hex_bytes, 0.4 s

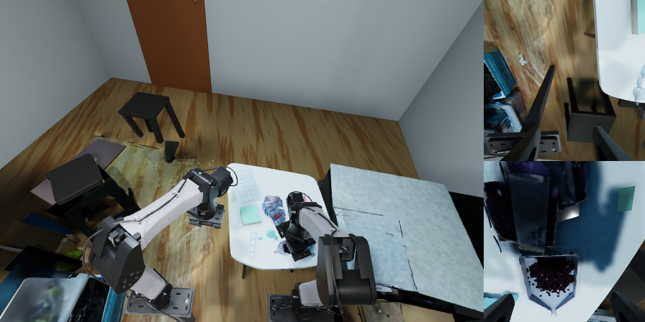R 205 848 308, 0 100 -7, 37 -6 -93, 92. L -93 730 340, -1 100 -1, 99 1 -14, 54. Camera 881, 2 76 65, 100 -3 0

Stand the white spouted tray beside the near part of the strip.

8028018868168157FD000800800800800800800680
